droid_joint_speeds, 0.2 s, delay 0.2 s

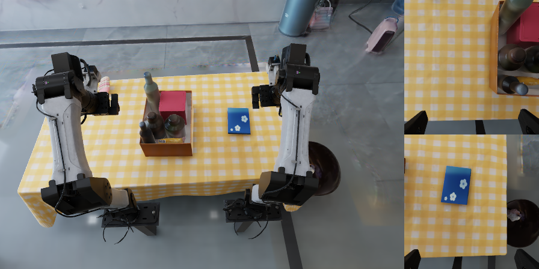R joints -12 76 98 -83 -5 -12, 278 -274 316, 48 -1 -88, 1 -100 2, 95. L joints 13 76 97 -84 6 10, 272 276 309, 45 1 -89, 2 -100 0, 95. Camera -198 -39 893, 52 -1 -85, -4 -100 -1

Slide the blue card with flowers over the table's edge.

[0.54, 0.25, -0.13, 0.22, 0.41, 1.15, 0.00, 0.00, 0.00, 0.00, 0.00, 0.00, 0.00, 0.00]
